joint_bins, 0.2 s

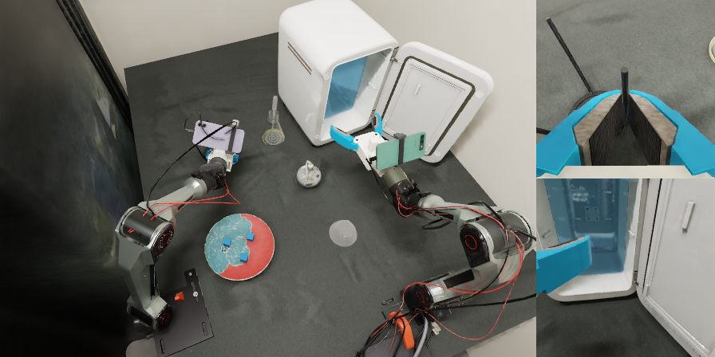R joints -3 89 -31 -4 -55 140, 483 -225 231, 96 27 -11, 27 -96 2, 130. L joints 42 107 -71 67 24 64, 542 187 61, 79 0 -61, -12 -98 -15, 5. Camera -173 50 962, 54 -1 -84, -4 -100 -2

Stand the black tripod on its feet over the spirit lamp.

126 126 125 111 130 86 207 126 117 122 102 133 144 0
